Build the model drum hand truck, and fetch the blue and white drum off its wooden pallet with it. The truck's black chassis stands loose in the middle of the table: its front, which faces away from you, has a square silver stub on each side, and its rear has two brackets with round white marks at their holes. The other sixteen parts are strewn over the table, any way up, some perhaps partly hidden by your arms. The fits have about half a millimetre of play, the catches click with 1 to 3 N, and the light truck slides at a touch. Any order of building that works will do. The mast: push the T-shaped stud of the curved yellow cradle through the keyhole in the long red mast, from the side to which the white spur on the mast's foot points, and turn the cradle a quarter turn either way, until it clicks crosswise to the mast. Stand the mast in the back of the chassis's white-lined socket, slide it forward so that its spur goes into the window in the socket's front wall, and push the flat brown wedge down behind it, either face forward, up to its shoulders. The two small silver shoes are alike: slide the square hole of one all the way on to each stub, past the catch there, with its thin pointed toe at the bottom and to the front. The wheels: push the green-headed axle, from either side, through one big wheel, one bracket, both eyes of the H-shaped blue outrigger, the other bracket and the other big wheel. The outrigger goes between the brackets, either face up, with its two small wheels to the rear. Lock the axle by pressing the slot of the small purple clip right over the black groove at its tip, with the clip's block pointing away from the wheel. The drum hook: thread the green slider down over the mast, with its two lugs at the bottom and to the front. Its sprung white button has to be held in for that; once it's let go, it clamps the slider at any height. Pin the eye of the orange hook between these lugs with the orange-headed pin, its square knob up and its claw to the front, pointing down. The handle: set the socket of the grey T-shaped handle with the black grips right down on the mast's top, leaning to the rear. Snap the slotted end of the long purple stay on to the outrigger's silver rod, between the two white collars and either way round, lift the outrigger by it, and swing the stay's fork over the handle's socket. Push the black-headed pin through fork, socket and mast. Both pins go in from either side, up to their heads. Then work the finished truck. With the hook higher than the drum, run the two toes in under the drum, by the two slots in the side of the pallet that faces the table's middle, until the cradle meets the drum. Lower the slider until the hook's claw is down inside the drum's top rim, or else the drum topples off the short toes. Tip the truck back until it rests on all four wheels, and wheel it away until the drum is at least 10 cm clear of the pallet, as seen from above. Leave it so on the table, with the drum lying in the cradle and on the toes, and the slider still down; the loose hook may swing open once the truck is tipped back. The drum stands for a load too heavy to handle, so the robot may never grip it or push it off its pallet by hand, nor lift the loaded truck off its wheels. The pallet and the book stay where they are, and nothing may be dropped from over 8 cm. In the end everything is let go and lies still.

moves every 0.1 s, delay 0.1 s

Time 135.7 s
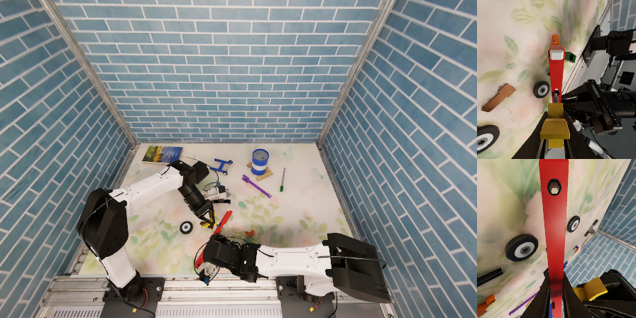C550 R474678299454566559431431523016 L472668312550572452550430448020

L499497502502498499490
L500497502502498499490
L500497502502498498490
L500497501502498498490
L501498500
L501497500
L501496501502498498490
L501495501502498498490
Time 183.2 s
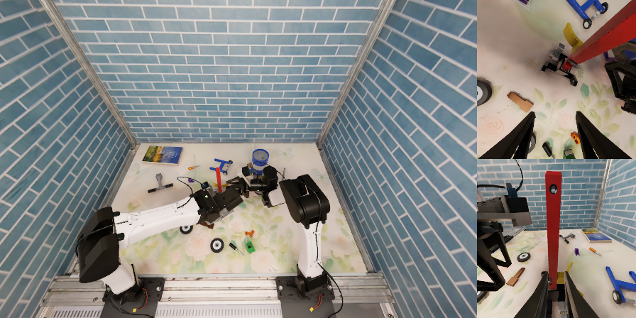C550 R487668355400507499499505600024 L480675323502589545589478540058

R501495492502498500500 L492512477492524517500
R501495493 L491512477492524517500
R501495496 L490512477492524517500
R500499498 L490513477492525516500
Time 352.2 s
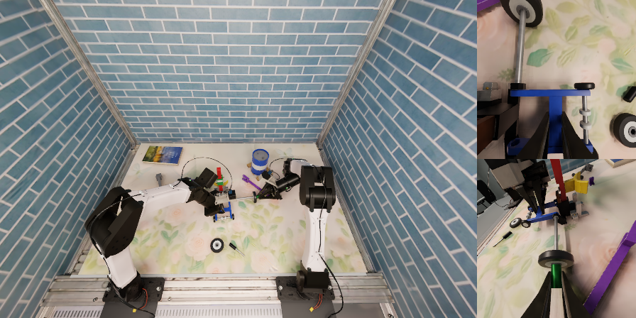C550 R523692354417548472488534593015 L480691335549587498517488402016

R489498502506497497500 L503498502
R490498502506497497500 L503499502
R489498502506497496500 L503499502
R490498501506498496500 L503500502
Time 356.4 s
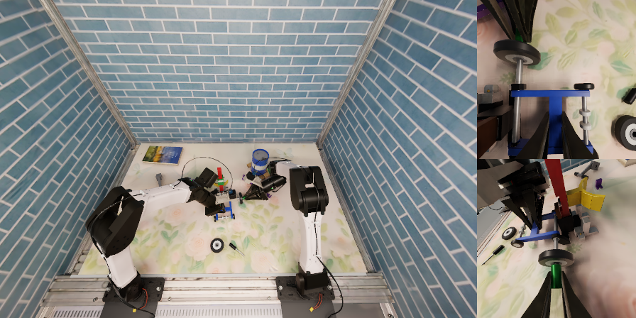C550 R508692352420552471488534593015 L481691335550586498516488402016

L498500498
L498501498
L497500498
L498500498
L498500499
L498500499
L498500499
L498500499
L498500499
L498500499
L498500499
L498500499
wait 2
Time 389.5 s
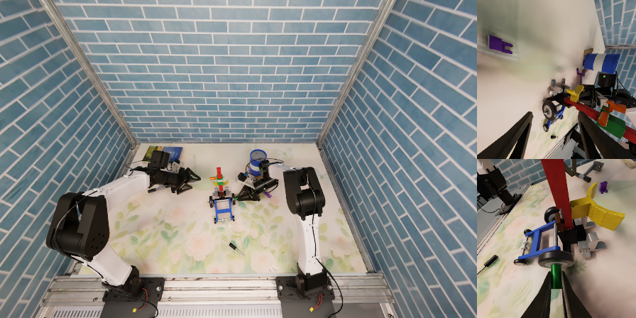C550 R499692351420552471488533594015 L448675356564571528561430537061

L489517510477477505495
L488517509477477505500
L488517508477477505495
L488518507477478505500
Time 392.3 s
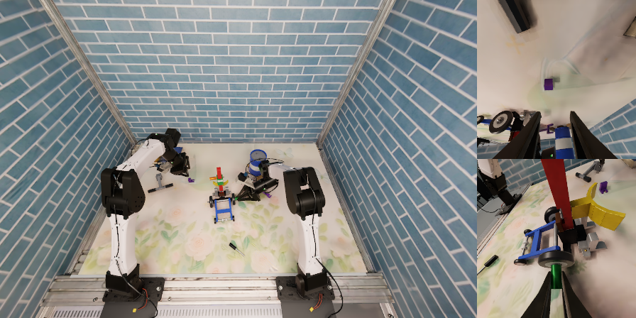C550 R499692351420552471488533594015 L438681376529595509489494599042

L495508492494499502500
L499502496
hold
hold
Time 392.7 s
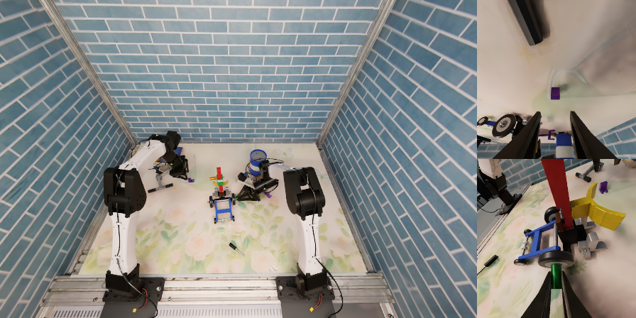C550 R499692351420552471488533594015 L437683374528596504488499599042

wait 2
L503505500
L505510499501501499500
L506517499
L506521500
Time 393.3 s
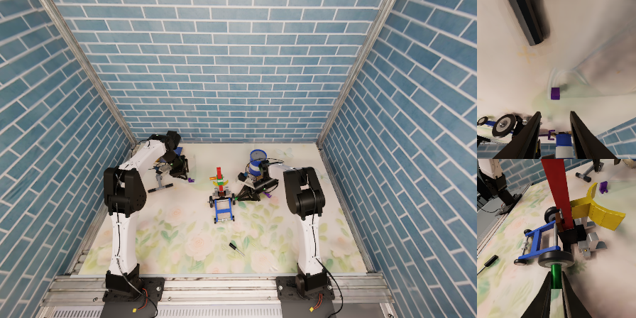C550 R499692351420552471488533594015 L437685374528596503488501599042

L506517503
L505511505503501499500
L506511504
L506512503
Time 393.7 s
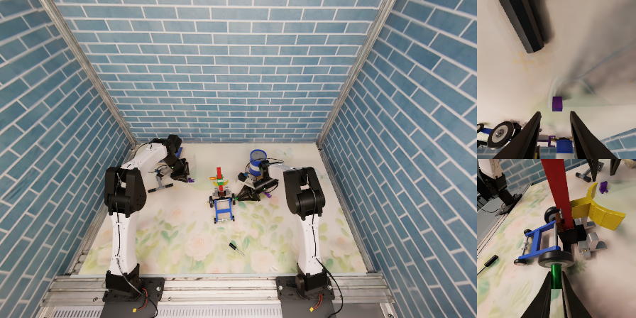C550 R499692351420552471488533594015 L437688374528596504488500599042

L506514501
L506516500
L506512500
L507511501
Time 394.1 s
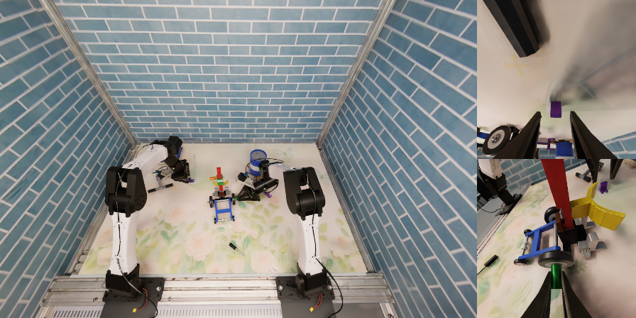C550 R499692351420552471488533594015 L437691374528596504488500599042

L507511501
L507510500
L506509499
L505507499
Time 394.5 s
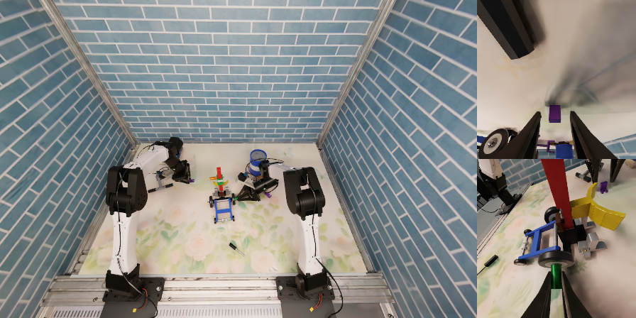C550 R499692351420552471488533594015 L437693374528596504488499599042

L505505500
L505505499
L505505499
L504505499
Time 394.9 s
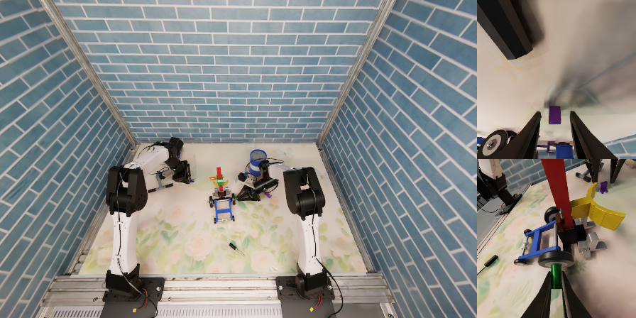C550 R499692351420552471488533594015 L438693374528596504488499599042

L503503500
L502501501
hold
hold
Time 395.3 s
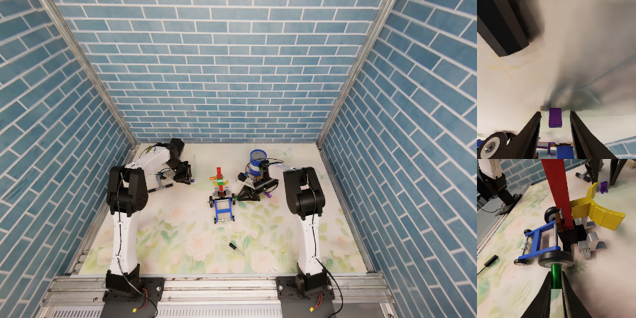C550 R499692351420552471488533594015 L438694374528596505489499599042

L500500499499500500460
L500500499499500500460
L500500500500500500480
L500500499500500500485
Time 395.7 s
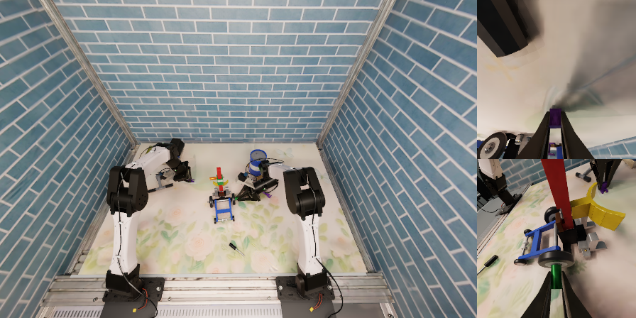C550 R499692351420552471488533594015 L438694374528596505489499599015

L500500499500500500485
L500500500500500500485
L500499500
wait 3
L499495500
L498491500
L499485499502501500490
L501478498504504501490
L503476496509508501490
L505474494513513501490
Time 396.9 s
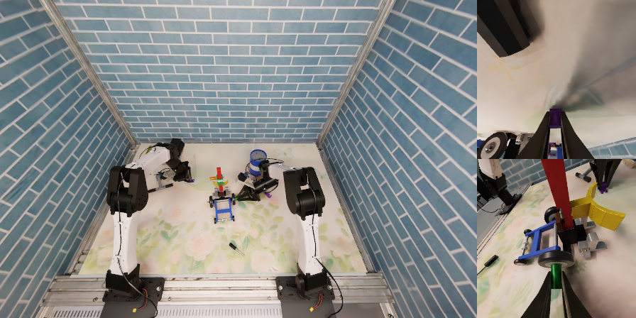C550 R499692351420552471488533594015 L439694372528596503492499600015

L507474495519516501490
L507474503524519501490
L507476507527520501490
L508477511528521501490
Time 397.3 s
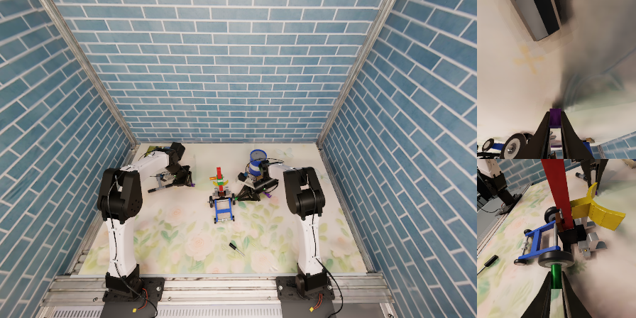C550 R499692351420552471488533594015 L441693366528596509506489599015

L508477512529521501490
L509476513530521501490
L509475513530521501490
L509474514531521501490
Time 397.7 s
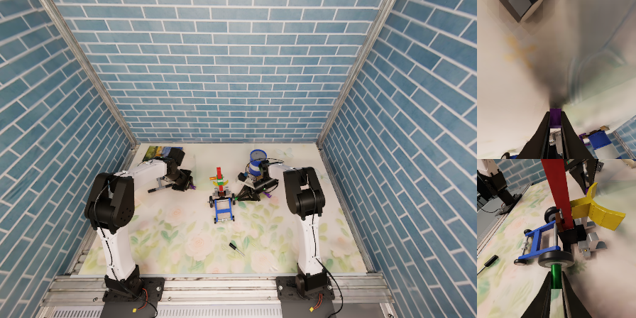C550 R499692351420552471488533594015 L442693361530593521527470591015

L510474514531521501490
L510473514531521501490
L511473514532521501490
L512472514532522500490
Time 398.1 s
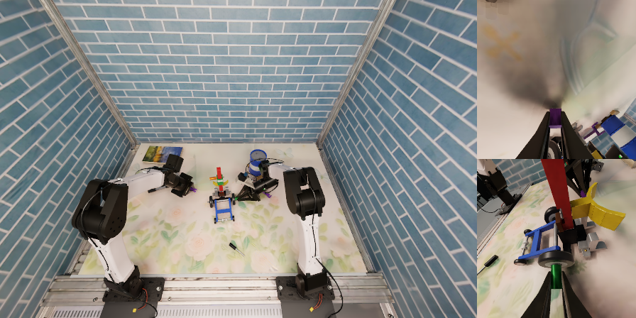C550 R499692351420552471488533594015 L443694358533589531542456579015

L512471513532522500490
L513470513531522500490
L514470511531522500490
L516470510531523499490
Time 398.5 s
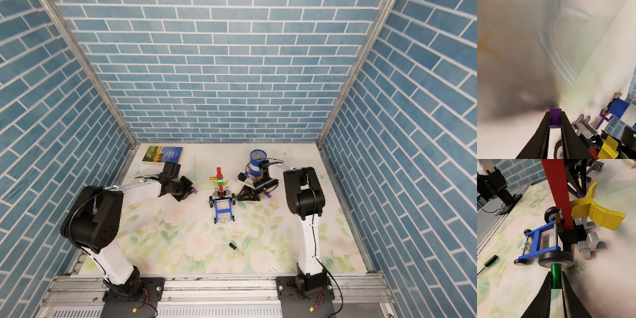C550 R499692351420552471488533594015 L444694356538583541557444560015

L515470509531523499490
L515470509531523499490
L514470509532523499490
L514469508532523499490
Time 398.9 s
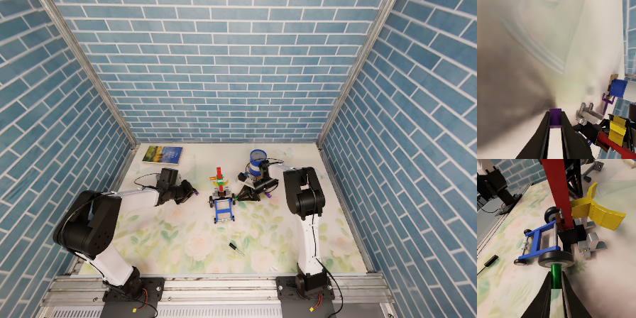C550 R499692351420552471488533594015 L446695354548573548568434533015

L514469507532523499490
L515469505531523499490
L514469504531523499490
L513469504531523499490
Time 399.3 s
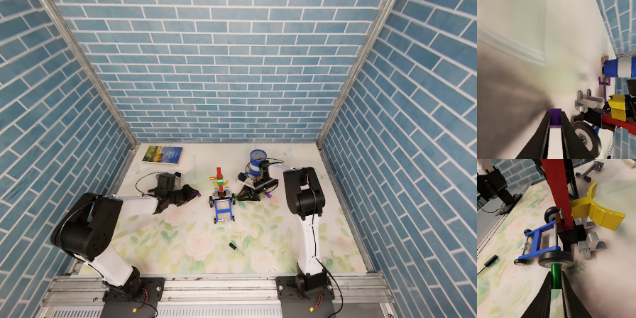C550 R499692351420552471488533594015 L449695351558565550572431506015

L512469504532523499490
L512469505533523499490
L512469505533523499490
L512471504532523499490
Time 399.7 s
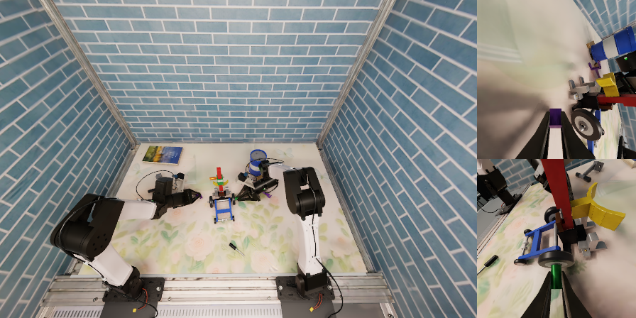C550 R499692351420552471488533594015 L451693350568555549571433478015

L511474502532522499490
L511475500532522499490
L511476498532523499490
L511475499532523499490
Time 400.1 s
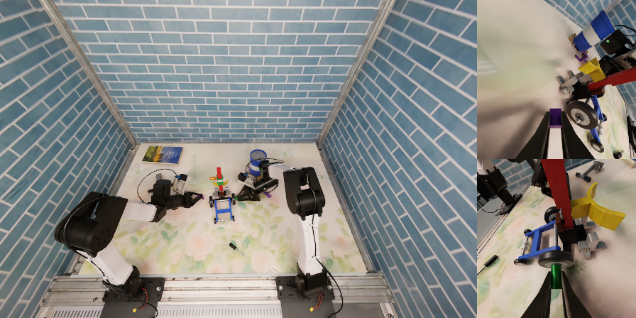C550 R499692351420552471488533594015 L453693348576547544564440452015

L510474498532523499490
L510475497532523499490
L509476495532523499490
L509478495531523499490
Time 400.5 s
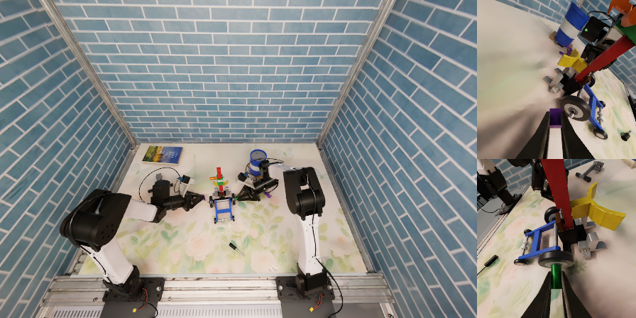C550 R499692351420552471488533594015 L455692347583540538555450432015

L509478495531523499490
L509478495531523499490
L509477497532523499490
L508478497530522499490
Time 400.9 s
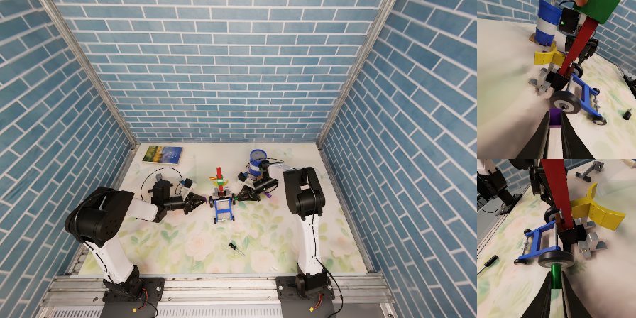C550 R499692351420552471488533594015 L457691345590535527538469413015

L506481498524517498490
L507481496522517497490
L509481494520517497490
L509482494519517497490
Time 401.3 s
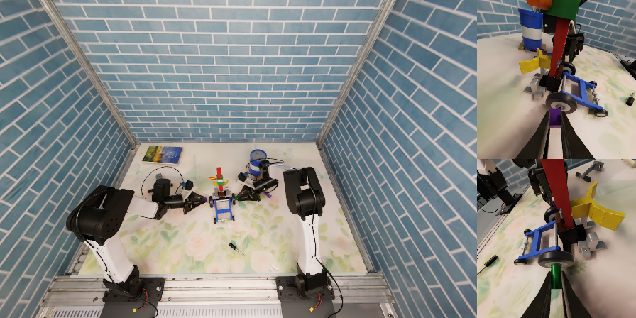C550 R499692351420552471488533594015 L458690345592533521528482406015

L508482495518515496490
L508482495516515496490
L507483496513512495490
L506483498511510495490
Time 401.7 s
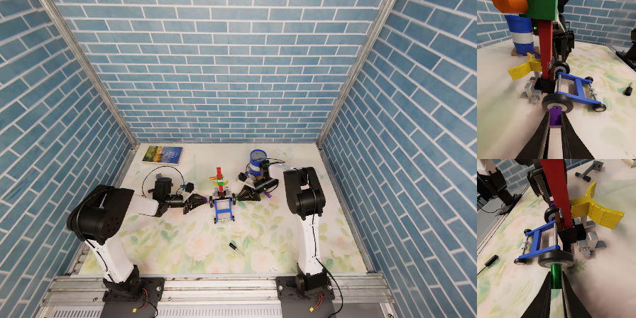C550 R500692351420552471489534594015 L459690345593533517522490403015

L505483498509508495490
L505484500508507495490
L505484500507506495490
L504484500507506495490
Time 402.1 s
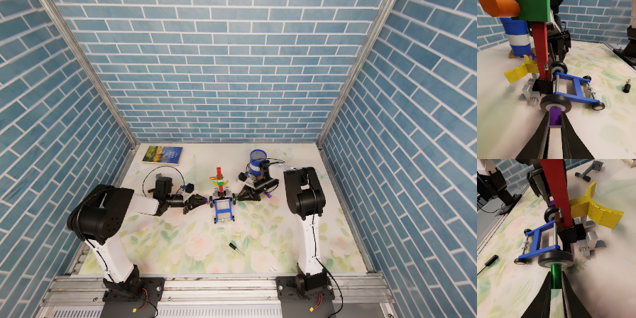C550 R500692351420552471489534594015 L459689344593532515519492402015

L504485499506505495490
L504487499505504496490
L503487499505504496490
L502491500504502497490
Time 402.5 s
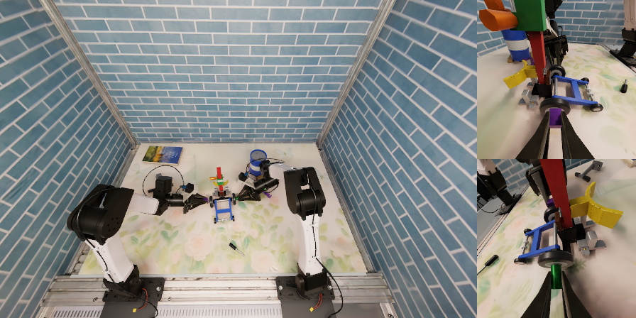C550 R500692351420552472489533594015 L460686344595528512514495401015

L499497502
L498501504501497502490
L498503503499497502490
L498503503499497502490
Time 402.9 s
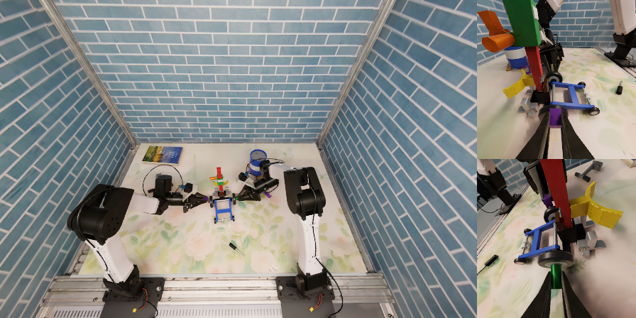C550 R500692351420552472489533594015 L461685344596525511512497401015

L498503503499497502490
L498503503499497502490
L498503502499498502490
L499502501
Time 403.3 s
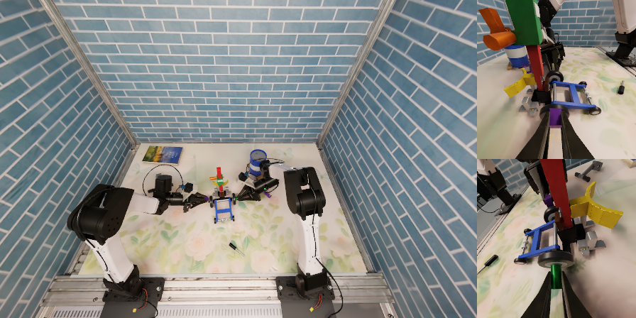C550 R500692351420552472489533594015 L461685345596527512513498401015

hold
hold
hold
hold
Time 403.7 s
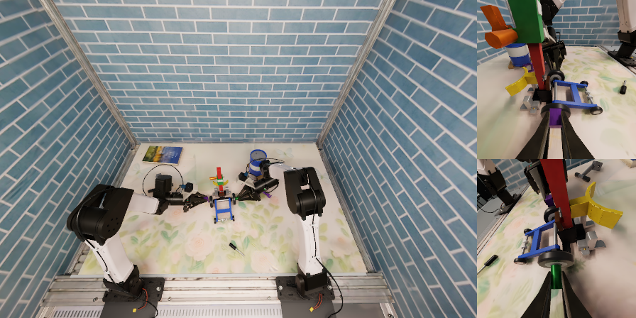C550 R500692351420552472489533594015 L460686345595528513514497401015

hold
hold
hold
hold
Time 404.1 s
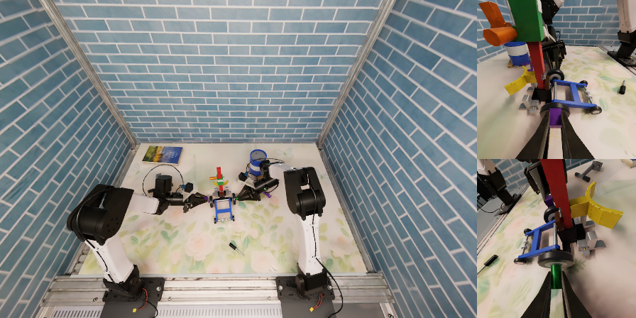C550 R500692351420552472489533594015 L460686344595528512514496401015

hold
L501500500
L502501501
L503501501
L503502501
L503503501
L503503502
L502504502
L502505501
L502506501
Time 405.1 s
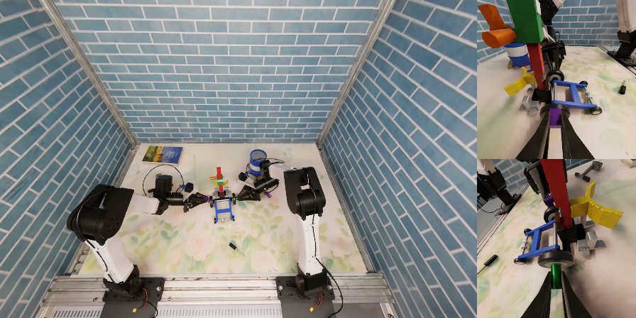C550 R500692351420552472489533594015 L461686345595527513514497401015

L502507501
L502507501
L502508500
L502508500
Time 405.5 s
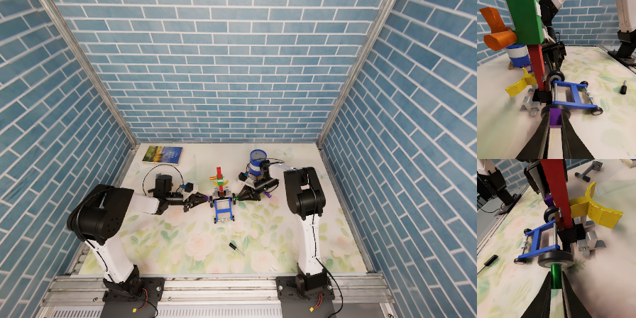C550 R500692351420552472489533594015 L461685345595527513514498401015

L502508500
L501507500
L501505500
L500502501
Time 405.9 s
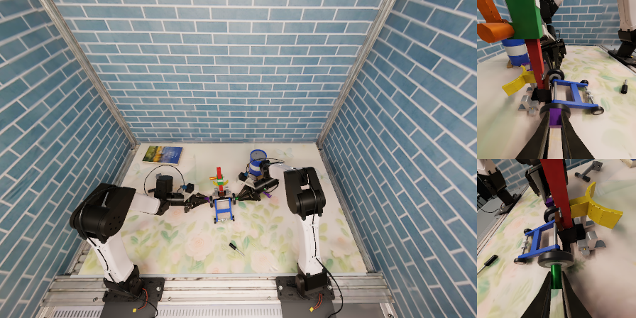C550 R500692351420552472489533594015 L461687345595528512514497401015

hold
hold
hold
R501500501500500500490 L499500501
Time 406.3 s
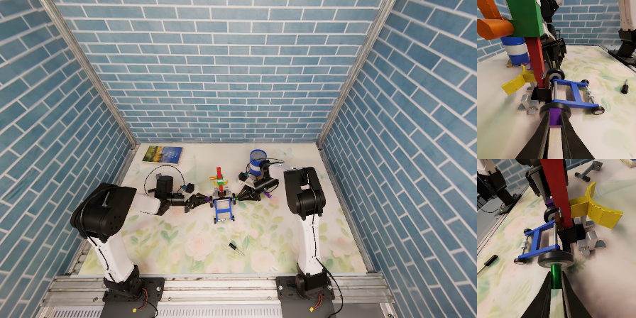C550 R500692351420552472489533594015 L461687345595528512514497401015

R502501501 L498501501500499499490
R501501501500500499487 L498502501
R501501500500500499487 L498502501
R500501500500500499487 L498502499
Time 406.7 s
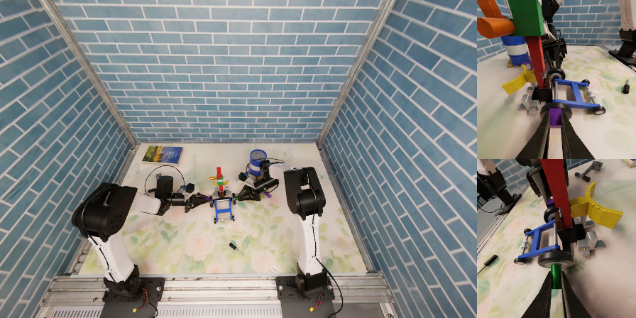C550 R500692351420552472489533594014 L461688345595527513514497401015

L497502499
L496503498
L496503498
L498503497
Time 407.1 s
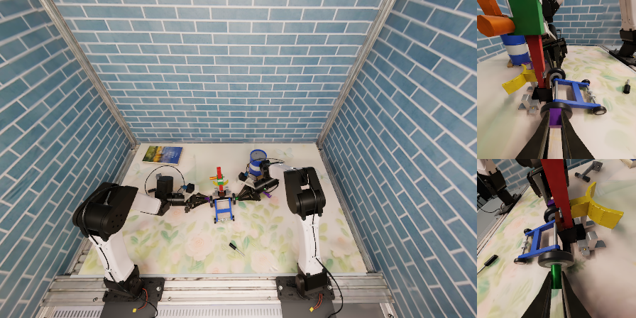C550 R500692351420552472489533594014 L461688345595527513514497401015

L500502497
L501502497
L502502498
L502502499
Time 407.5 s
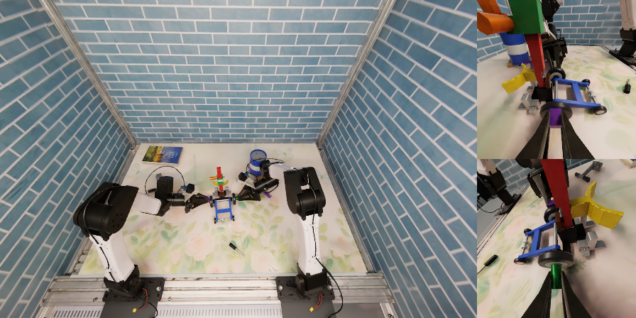C550 R500692351420552472489533594014 L461688345595527513514497401015

L502502499
L500501499
L498501499
L497501498
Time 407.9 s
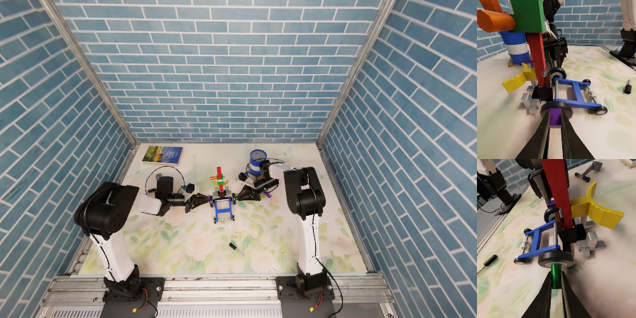C550 R500692351420552472489533594014 L461689345595527513515497401015

L496501498
L496502498
L496502497
L498502496
L500502496
L501502496
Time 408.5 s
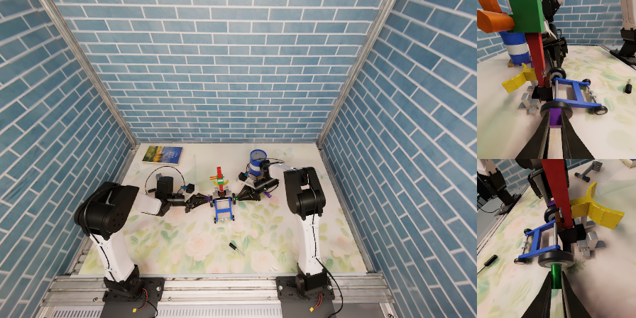C550 R500692351420552472489533594014 L461689345595527513515497401015

L502502497
L501502498
L502502498
L500502498
L498502498
L498502498
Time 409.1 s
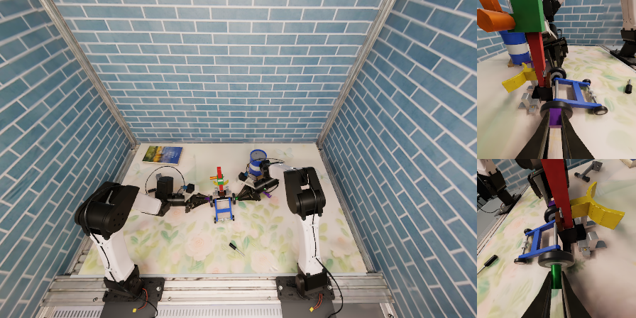C550 R500692351420553472489533594014 L461689346595527514515497401015

L497502498
R501500500 L498503498
R500499500 L498504497
R500498500500500501490 L498505497
R500498500 L498505497499500501490
R500497501 L498505497
R499497500 L498506497
R498496500501499502490 L498507497
R498495501 L498508497
R498495501 L498509497
R498494501500500503490 L498509497498499501490
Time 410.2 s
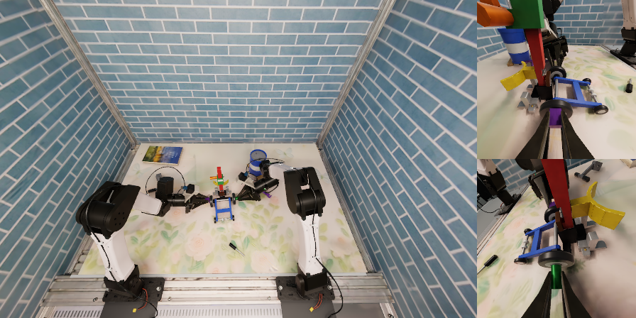C550 R500692351420553472489533594014 L461690346595527513515497401015

R498494501500500503490 L497508497
R498493501500500504490 L497507497
R497493501501500504490 L497506497
R497493501501500504490 L498506497
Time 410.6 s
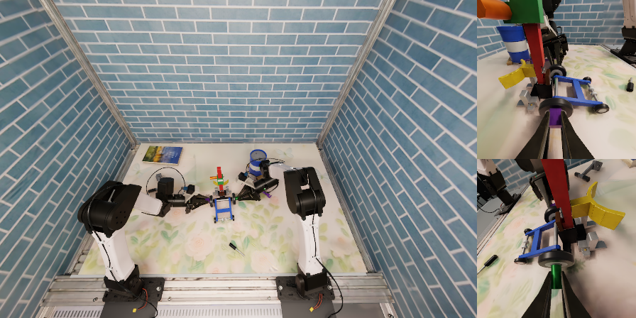C550 R500692351420553472489533594014 L461691345595527514515497401015

R498495500500500503490 L498504497
R499497500500500502490 L498502497499500501490
R499499500500500501490 L498501498
R500501500500499500490 L499499498499500500490
L499499498
L499500498
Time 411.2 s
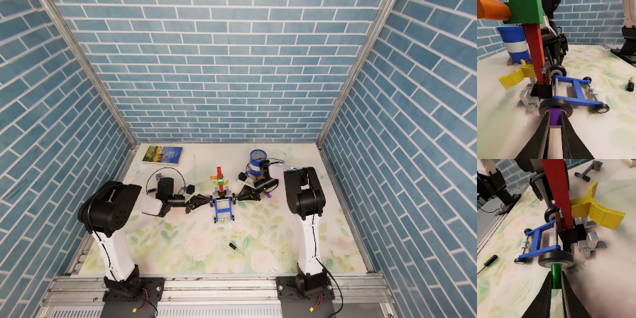C550 R500692351420553472489533594014 L461691345595527514515497401015

L499500498
L499500498
L499500498
L499499498
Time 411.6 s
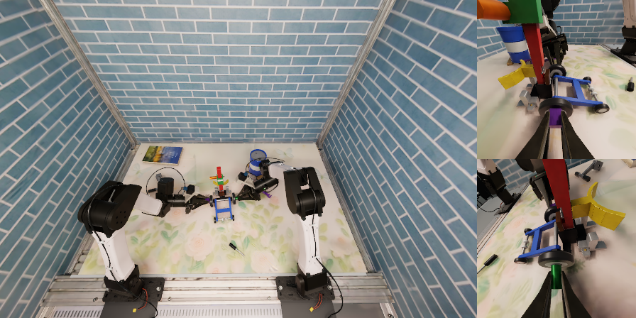C550 R500692351420553472488533594015 L461691345595527514515497401015

L499499497
L499500497
L500500497
R500501498 L500500497
